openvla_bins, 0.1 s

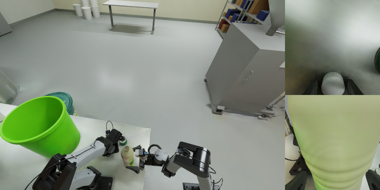R -78 366 713, -100 -6 4, 8 -72 69, 91. L -212 371 839, -12 46 88, 96 -18 23, 44. Camera 884, 3 -69 -72

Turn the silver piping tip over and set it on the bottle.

136 127 126 129 128 128 254 127 124 120 125 129 129 124
